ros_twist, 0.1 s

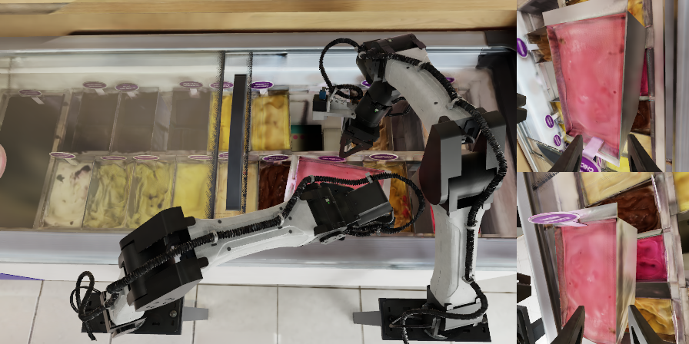R 354 -142 101, -37 38 -85, 87 -18 -46, 41. L 223 -112 101, 41 -18 -89, -88 18 -44, 41. Camera 1 3 891, 35 5 -94, 2 -100 -5

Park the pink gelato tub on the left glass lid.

right_twist: {linear: {x: -0.001, y: -0.003, z: -0.022}, angular: {x: -0.06, y: 0.00, z: 0.02}}
right_gripper: {position: 0.040}
left_twist: {linear: {x: 0.000, y: 0.000, z: 0.000}, angular: {x: 0.00, y: 0.00, z: 0.00}}
left_gripper: {position: 0.041}
